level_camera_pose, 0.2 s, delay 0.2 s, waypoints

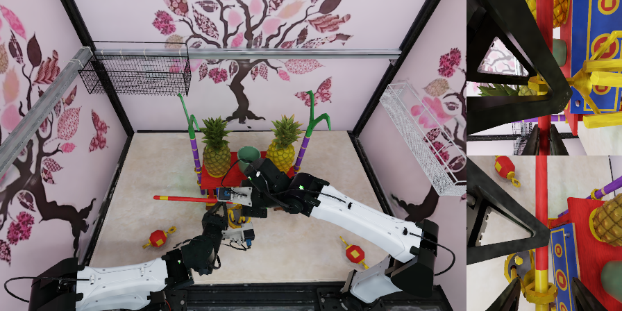R 23 638 346, -53 78 33, 4 -36 93, 54. L -29 643 339, 26 1 97, -3 100 0, 11. Camera 880, 0 77 63, 100 0 0
R506659337447578533504464593054 L493661335526501597497600500011

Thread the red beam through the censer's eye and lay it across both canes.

R510657335448579533504464593054 L493661335525501597498600500000
